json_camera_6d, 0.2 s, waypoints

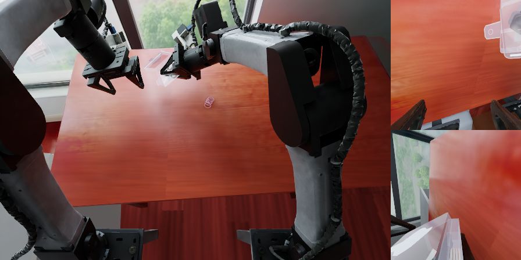R -86 -166 611, -83 17 54, 56 15 81, 11. L -175 -108 540, 29 50 81, 96 -14 -25, 80. Camera 559, -1 -40 -91
{"right": {"position": [-0.086, -0.166, 0.611], "rotation": [-0.055, -0.973, 0.223, 0.561, 0.154, 0.813], "gripper": 0.011}, "left": {"position": [-0.175, -0.108, 0.540], "rotation": [0.016, -0.853, 0.522, 0.957, -0.138, -0.254], "gripper": 0.080}}

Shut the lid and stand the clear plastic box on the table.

{"right": {"position": [-0.104, -0.156, 0.627], "rotation": [-0.127, -0.976, 0.177, 0.617, 0.063, 0.785], "gripper": 0.007}, "left": {"position": [-0.175, -0.108, 0.540], "rotation": [0.016, -0.851, 0.525, 0.958, -0.137, -0.252], "gripper": 0.080}}
